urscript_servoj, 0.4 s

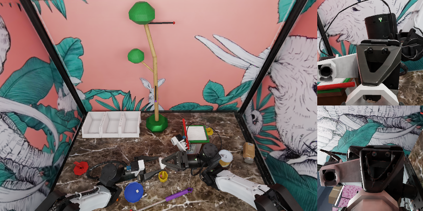R joints 29 86 39 52 -66 79, 240 3 256, -8 100 4, 25 6 -97, 46. L joints -30 83 23 76 47 4, 234 25 254, 20 -96 18, -94 -24 -26, 45. Camera -48 15 882, 70 1 -71, 0 -100 -1
servoj([0.5024, 1.5078, 0.6796, 0.9088, -1.1504, 1.3735]) # right
rq_move(128) # right
servoj([-0.5181, 1.4430, 0.3994, 1.3208, 0.8288, 0.0643]) # left
rq_move(129) # left

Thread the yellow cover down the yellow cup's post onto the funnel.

servoj([0.5008, 1.5081, 0.6753, 0.9230, -1.1522, 1.3745]) # right
rq_move(75) # right
servoj([-0.5172, 1.4378, 0.3983, 1.3173, 0.8353, 0.0626]) # left
rq_move(255) # left
